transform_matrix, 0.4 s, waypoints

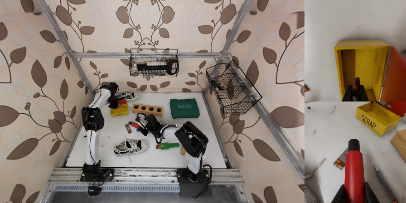R 311 56 76, 37 74 -57, 90 -44 2, 29. L 487 272 89, 8 7 -99, 98 16 9, 8. Camera -123 -57 912, 63 1 -77, 1 -100 -1
right matrix: 0.238 0.898 0.369 0.311 0.516 -0.439 0.735 0.056 0.823 0.015 -0.568 0.076; gripper: 0.029
left matrix: -0.163 0.983 0.084 0.487 0.985 0.157 0.074 0.272 0.060 0.094 -0.994 0.089; gripper: 0.008

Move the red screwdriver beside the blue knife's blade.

right matrix: 0.239 0.898 0.369 0.311 0.514 -0.440 0.736 0.056 0.824 0.014 -0.567 0.076; gripper: 0.000
left matrix: -0.178 0.979 0.103 0.491 0.983 0.171 0.072 0.272 0.053 0.114 -0.992 0.089; gripper: 0.000
